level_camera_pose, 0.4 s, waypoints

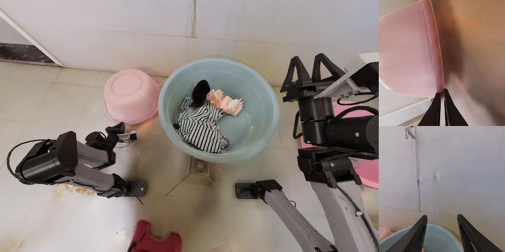R 278 235 257, -11 -33 94, 99 0 12, 57. L -390 691 281, 12 38 92, -7 92 -37, 7. Camera 728, -1 93 37, 100 1 0
R569559314489467594599500512057 L403673320512538592493592463007

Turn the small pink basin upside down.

R569559314489466594599500512057 L403675319512541590496591459000
